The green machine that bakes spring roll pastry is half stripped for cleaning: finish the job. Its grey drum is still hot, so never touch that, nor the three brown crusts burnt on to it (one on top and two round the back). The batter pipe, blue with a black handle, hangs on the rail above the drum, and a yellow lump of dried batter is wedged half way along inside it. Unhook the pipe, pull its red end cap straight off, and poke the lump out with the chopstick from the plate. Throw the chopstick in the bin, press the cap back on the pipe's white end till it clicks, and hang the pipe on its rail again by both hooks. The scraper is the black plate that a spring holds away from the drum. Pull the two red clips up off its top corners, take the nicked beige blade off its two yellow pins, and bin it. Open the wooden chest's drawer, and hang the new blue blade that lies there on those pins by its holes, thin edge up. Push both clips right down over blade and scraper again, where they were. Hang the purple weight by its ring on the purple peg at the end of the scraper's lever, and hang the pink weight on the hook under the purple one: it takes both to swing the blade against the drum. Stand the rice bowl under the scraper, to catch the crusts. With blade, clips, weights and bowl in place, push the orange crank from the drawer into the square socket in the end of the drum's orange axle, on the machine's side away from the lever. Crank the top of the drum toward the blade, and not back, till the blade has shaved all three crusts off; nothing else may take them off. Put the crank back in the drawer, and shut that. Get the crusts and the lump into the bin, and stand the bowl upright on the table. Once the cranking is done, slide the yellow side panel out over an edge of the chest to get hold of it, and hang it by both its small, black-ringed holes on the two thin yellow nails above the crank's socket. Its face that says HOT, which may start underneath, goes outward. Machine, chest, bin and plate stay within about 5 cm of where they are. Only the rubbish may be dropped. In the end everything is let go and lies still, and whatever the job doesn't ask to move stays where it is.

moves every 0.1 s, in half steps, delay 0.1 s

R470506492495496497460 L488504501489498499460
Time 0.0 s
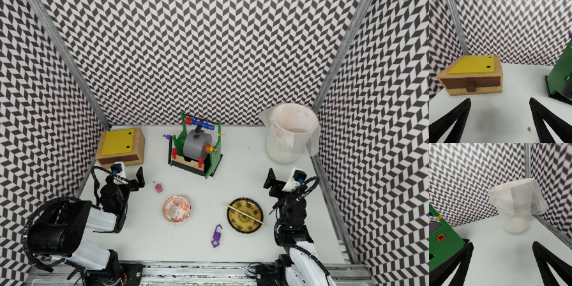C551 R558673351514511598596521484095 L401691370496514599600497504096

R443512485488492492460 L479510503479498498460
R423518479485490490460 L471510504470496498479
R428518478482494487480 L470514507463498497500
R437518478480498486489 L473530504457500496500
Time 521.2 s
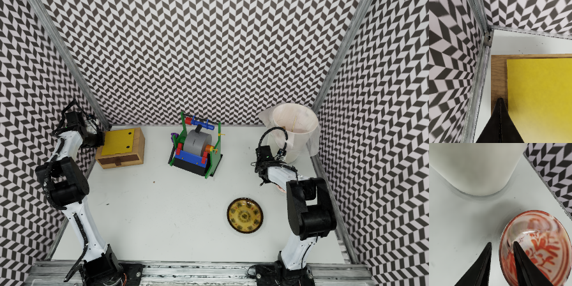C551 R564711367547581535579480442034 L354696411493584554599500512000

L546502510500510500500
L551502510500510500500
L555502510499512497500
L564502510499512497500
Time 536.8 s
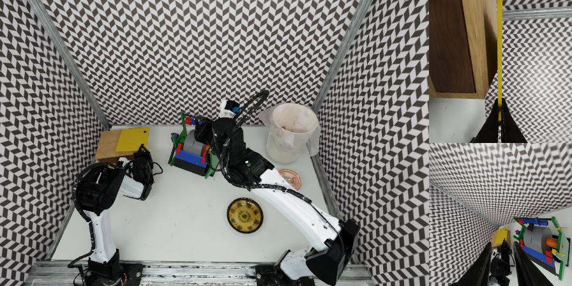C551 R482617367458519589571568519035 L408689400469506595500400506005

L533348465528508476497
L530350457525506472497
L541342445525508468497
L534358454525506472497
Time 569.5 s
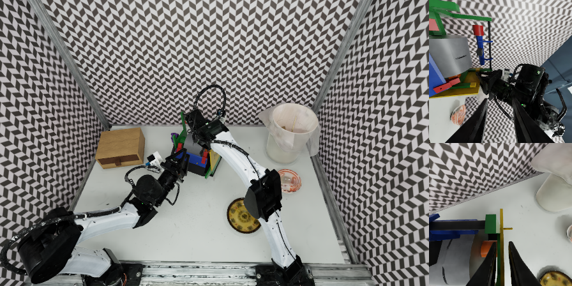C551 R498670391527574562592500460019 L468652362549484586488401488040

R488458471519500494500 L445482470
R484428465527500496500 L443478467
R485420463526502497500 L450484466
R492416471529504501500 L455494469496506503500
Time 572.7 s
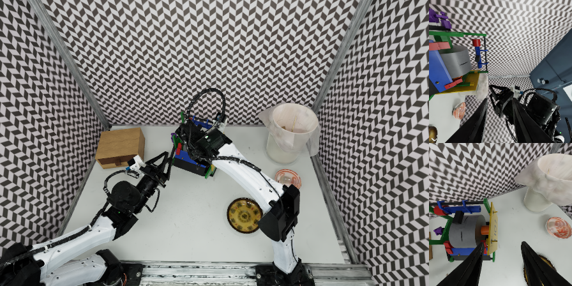C551 R498651372531563571591501460059 L454647354548483586487402488040

R496508503
R496508503
R497506501
hold
hold
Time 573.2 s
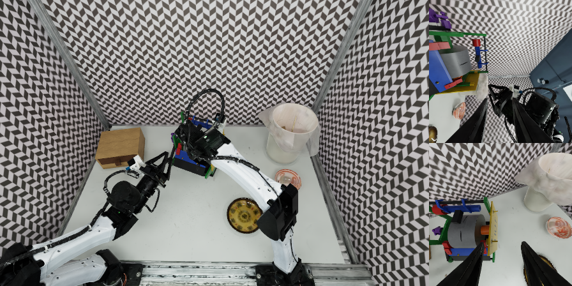C551 R498652372531563571591500460059 L454647354548483586487402488040

hold
hold
hold
hold
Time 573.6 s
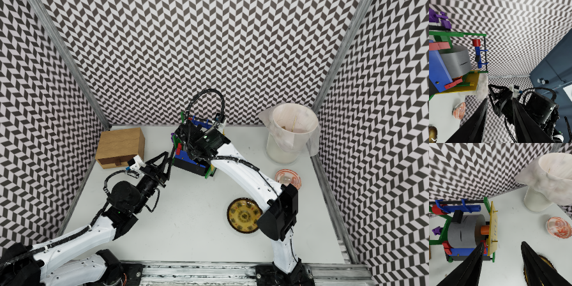C551 R498653372531563571591500460059 L454647354548483586487402488040

hold
hold
hold
hold
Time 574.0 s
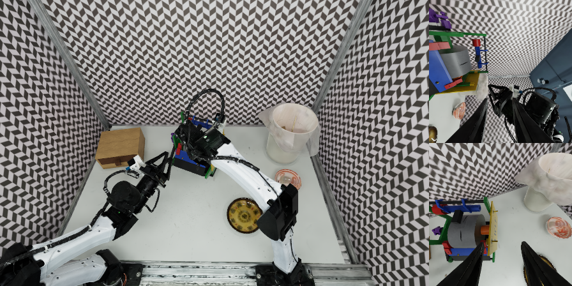C551 R498653372531563571591500460059 L454647354548483586487402488040

hold
hold
hold
hold
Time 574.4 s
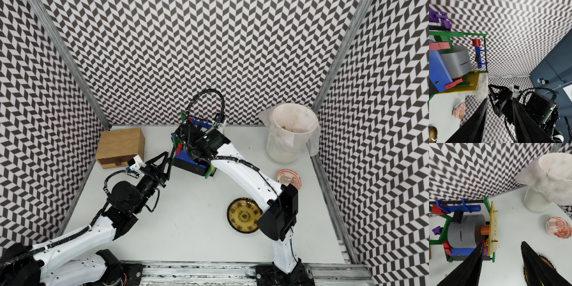C551 R498653372531563571591500460059 L454647354548483586487402488040

done
